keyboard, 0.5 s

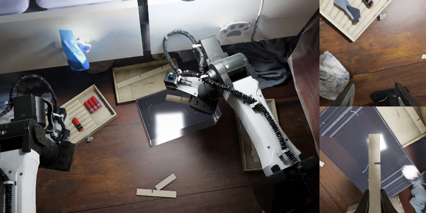R 103 800 290, -21 98 7, 31 0 95, 17. L -260 787 127, 0 100 -1, 99 0 -12, 60. Camera 967, 0 95 32, 100 0 0

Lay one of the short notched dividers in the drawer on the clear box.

R> f4 z13
